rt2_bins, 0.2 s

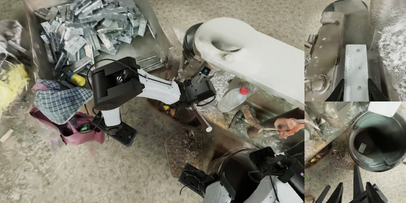R 157 -319 146, 27 -21 -94, -62 -78 0, 38. L 346 8 70, 74 1 -67, -5 -100 -7, 38. Camera -46 -4 756, 30 19 -93, 53 -85 0

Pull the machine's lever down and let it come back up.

0 130 144 140 130 132 155 137 128 128 129 127 129 127 119
